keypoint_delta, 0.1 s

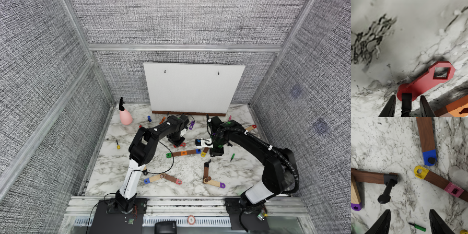R 211 773 381, -13 99 2, 9 -1 100, 52. L 2 861 473, -1 100 0, 78 1 -62, 32. Camera 886, 0 77 64, 100 0 0

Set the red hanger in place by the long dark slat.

R500500500500500505499500496 L500500500496500503504500497
